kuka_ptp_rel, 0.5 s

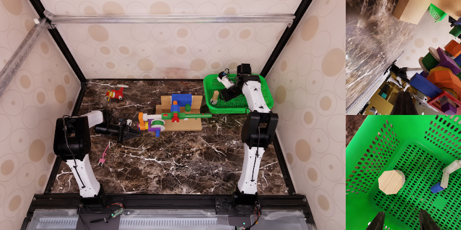R joints 1 133 124 -58 -16 -35, 547 -302 106, 38 25 -89, 55 -84 0, 42. L joints 3 118 69 -64 73 -7, 312 164 92, -4 -96 -27, 51 -25 82, 0. Camera -89 -15 912, 53 0 -85, 0 -100 0

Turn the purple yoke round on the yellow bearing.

R: PTP_REL {A1 -0.22, A2 -0.32, A3 -0.23, A4 1.89, A5 -2.31, A6 -2.48}
R: GRIP(43.3)
